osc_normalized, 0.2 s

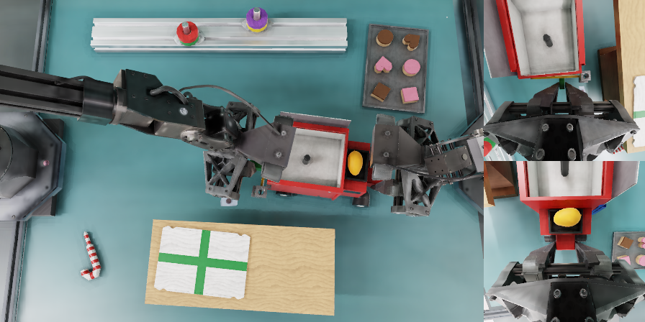R -17 -212 49, 5 41 -91, 99 -13 0, 40. L -2 2 62, -8 -40 -91, -98 22 0, 12. Camera -167 -9 796, 23 4 -97, 1 -100 -4

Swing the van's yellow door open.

[0.000, 0.000, 0.000, 0.000, 0.000, 0.000, 0.34, 0.028, 0.048, -0.002, -0.003, 0.007, -0.218, 1.00]
